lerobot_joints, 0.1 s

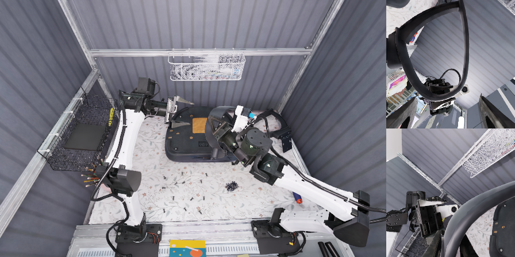R joints 53 70 65 9 20 46, 292 -19 430, 84 54 9, 41 -52 -75, 22. L joints -11 108 130 -75 73 -77, 342 70 412, 1 -97 -26, 61 -20 77, 76. Camera -126 63 881, 64 -1 -77, -3 -100 -1
{"right_j1.pos": 52.7, "right_j2.pos": 69.5, "right_j3.pos": 65.5, "right_j4.pos": 9.5, "right_j5.pos": 19.9, "right_j6.pos": 46.3, "right_grip.pos": 25, "left_j1.pos": -10.7, "left_j2.pos": 108.1, "left_j3.pos": 130.0, "left_j4.pos": -74.6, "left_j5.pos": 72.6, "left_j6.pos": -76.6, "left_grip.pos": 85}

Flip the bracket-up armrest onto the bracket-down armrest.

{"right_j1.pos": 45.0, "right_j2.pos": 65.8, "right_j3.pos": 69.8, "right_j4.pos": 0.7, "right_j5.pos": 9.6, "right_j6.pos": 42.1, "right_grip.pos": 0, "left_j1.pos": -9.7, "left_j2.pos": 111.0, "left_j3.pos": 129.0, "left_j4.pos": -76.5, "left_j5.pos": 72.6, "left_j6.pos": -74.1, "left_grip.pos": 85}
